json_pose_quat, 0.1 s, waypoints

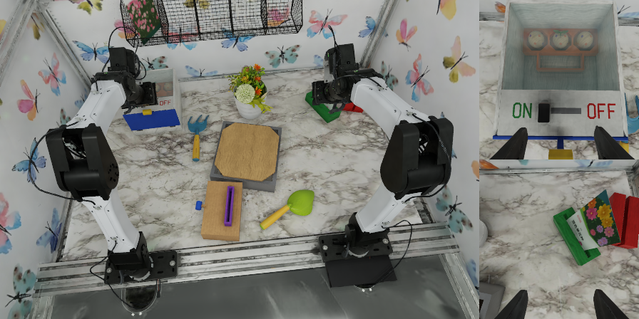R 434 -293 184, 60 -7 -80, -7 -100 4, 65. L 496 290 175, 57 1 -82, 3 -100 0, 66. Camera -170 22 860, 51 -3 -86, -9 -100 -3
{"right": {"position": [0.434, -0.293, 0.184], "rotation": [0.030, 0.948, -0.027, 0.316], "gripper": 0.065}, "left": {"position": [0.496, 0.290, 0.175], "rotation": [0.003, -0.955, -0.016, -0.296], "gripper": 0.066}}

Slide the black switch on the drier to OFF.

{"right": {"position": [0.435, -0.293, 0.185], "rotation": [0.028, 0.947, -0.029, 0.319]}, "left": {"position": [0.517, 0.293, 0.143], "rotation": [0.003, -0.956, -0.016, -0.292], "gripper": 0.065}}
